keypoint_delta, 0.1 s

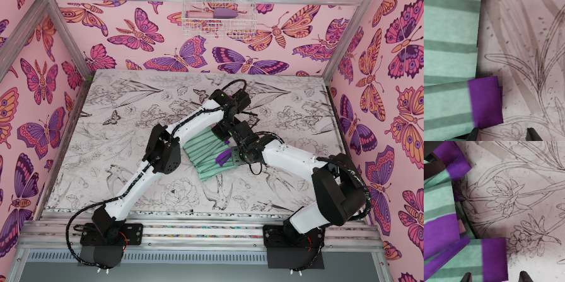R 131 862 460, -6 91 42, 99 0 15, 32. L 81 882 556, 12 99 11, 73 -16 66, 33. Camera 926, 2 86 52, 100 -2 0

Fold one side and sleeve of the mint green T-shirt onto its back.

R502509499509502496501501494 L498504503496500496502499502
